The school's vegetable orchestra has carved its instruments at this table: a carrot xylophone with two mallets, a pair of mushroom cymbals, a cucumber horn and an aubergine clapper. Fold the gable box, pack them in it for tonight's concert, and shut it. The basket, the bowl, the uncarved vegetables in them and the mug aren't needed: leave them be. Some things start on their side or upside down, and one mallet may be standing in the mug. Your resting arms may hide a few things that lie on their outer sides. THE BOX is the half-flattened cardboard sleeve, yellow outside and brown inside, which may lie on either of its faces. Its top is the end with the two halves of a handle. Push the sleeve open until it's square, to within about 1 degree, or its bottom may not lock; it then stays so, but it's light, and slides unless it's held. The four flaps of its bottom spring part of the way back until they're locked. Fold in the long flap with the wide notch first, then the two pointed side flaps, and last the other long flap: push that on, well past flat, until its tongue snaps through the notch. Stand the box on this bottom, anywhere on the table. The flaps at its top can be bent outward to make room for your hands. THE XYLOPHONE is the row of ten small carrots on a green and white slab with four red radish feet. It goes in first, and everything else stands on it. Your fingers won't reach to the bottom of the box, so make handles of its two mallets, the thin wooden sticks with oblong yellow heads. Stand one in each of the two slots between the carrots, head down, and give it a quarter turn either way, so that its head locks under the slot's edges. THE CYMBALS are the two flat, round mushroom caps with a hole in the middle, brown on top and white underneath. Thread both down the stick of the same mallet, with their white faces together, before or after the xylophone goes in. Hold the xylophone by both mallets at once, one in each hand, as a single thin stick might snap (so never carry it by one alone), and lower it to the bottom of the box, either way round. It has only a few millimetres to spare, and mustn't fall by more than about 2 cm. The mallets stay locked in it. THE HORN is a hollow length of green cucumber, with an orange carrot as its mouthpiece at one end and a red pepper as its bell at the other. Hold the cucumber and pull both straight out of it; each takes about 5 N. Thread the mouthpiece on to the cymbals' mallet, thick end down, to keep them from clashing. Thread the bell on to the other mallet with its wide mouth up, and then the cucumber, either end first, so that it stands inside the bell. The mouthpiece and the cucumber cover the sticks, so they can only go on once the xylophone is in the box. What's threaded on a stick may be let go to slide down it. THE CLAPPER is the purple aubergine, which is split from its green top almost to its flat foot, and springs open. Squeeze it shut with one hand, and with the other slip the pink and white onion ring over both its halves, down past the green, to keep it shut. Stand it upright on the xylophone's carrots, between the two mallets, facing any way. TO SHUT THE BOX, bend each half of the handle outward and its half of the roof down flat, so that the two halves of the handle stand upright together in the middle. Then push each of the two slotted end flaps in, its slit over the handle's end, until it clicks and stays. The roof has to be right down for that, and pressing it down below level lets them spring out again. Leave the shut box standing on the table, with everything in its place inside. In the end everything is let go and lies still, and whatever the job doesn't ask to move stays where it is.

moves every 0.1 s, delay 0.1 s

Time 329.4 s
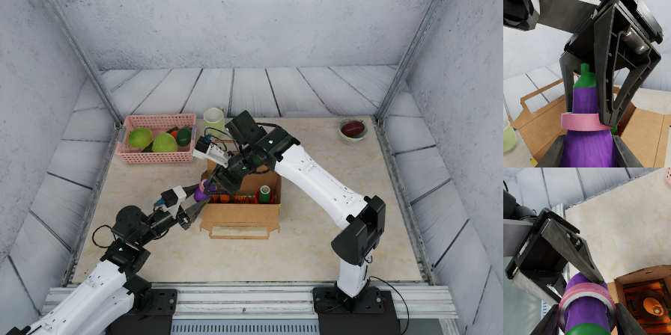C556 R468662343424564486514538592047 L466667343581493559559517421041

R501496500502501500508
R502496501
R502497502
R501498502
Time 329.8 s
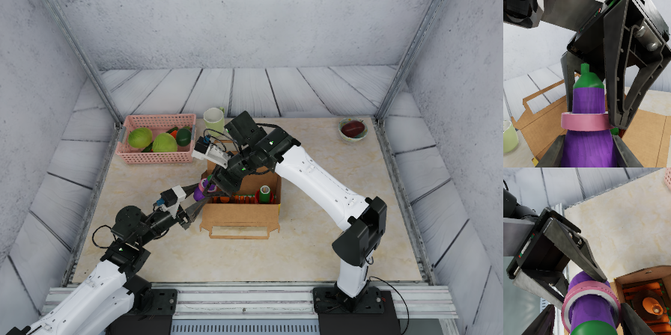C556 R468662343424564487514536592057 L466667343580493559560517422041

R503496503
R505493504
R507490505
R507489504 L501501499
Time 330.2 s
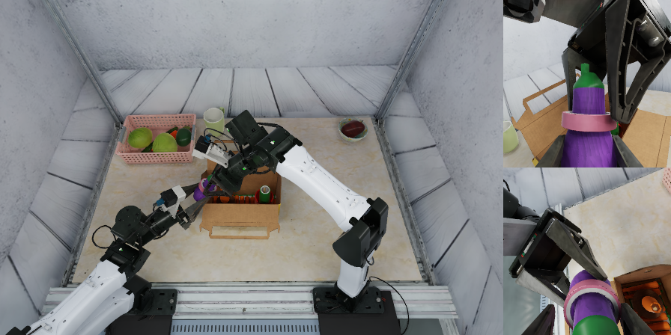C556 R469660343424564488515535592057 L466667343580492559560517422041

R505494504 L501502499
R503500503 L501502499
R502503502 L501502499
R501505502 L501502499
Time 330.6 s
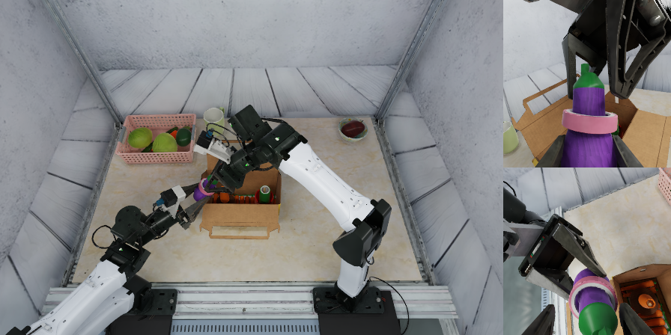C556 R470657343424564489516535593057 L466666343580492559560517422041

R500504503499498500460 L501502500
R500504503499498500460 L501502500
R498503501498498501462 L500502500
R497503500498498500471 L499503501
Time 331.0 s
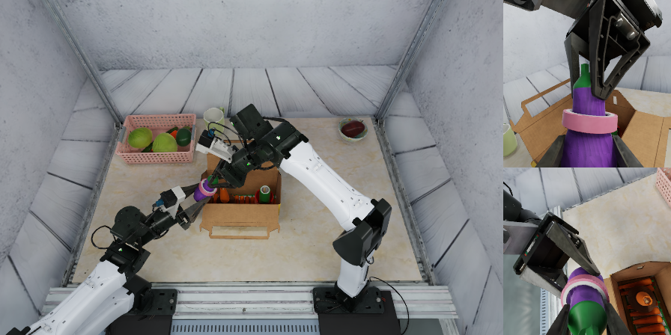C556 R471657344424564489516535592030 L466666342581491558559518421041

R497503499498498501471 L500504501
R498503498499498501471 L500503501
R498502498 L500502500
R499502498 L500502501
